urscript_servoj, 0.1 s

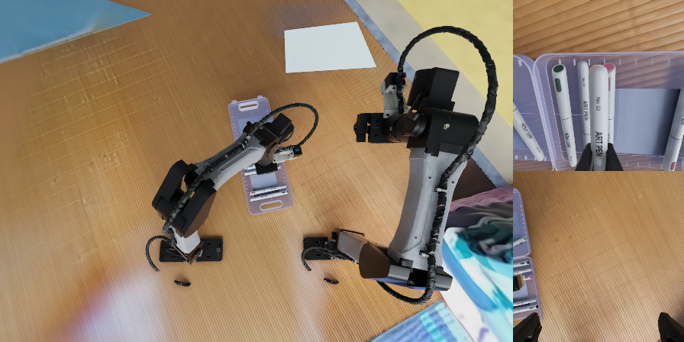R joints -12 77 98 -83 -5 -11, 279 -277 300, 47 -1 -88, 0 -100 1, 93. L joints -42 106 77 -54 -1 38, 272 -11 59, 9 -7 -99, -98 -18 -8, 11. Camera -14 19 878, 30 0 -95, -1 -100 0
servoj([-0.2154, 1.3513, 1.7085, -1.4471, -0.0909, -0.2007]) # right
rq_move(0) # right
servoj([-0.7337, 1.8502, 1.3388, -0.9462, -0.0156, 0.6603]) # left
rq_move(224) # left

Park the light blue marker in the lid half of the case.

servoj([-0.6690, 1.9362, 1.4321, -0.9874, -0.0093, 0.8154]) # left
rq_move(243) # left
